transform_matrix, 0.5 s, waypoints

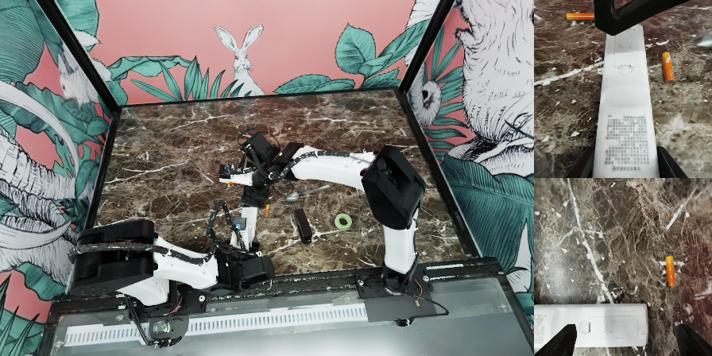R 277 80 81, 13 51 -85, 99 -16 5, 82. L 150 91 17, 78 -16 -61, -17 -98 5, 48. Camera -155 38 853, 52 -3 -85, -8 -100 -2
right matrix: 0.109 0.986 0.127 0.277 0.848 -0.159 0.506 0.080 0.519 0.053 -0.853 0.081; gripper: 0.082
left matrix: 0.605 -0.171 0.778 0.150 -0.066 -0.984 -0.164 0.091 0.793 0.048 -0.607 0.017; gripper: 0.048

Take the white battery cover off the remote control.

right matrix: 0.141 0.987 0.075 0.268 0.875 -0.160 0.456 0.082 0.462 0.002 -0.887 0.063; gripper: 0.083
left matrix: 0.589 -0.160 0.792 0.151 -0.101 -0.987 -0.125 0.103 0.802 -0.006 -0.598 0.013; gripper: 0.005
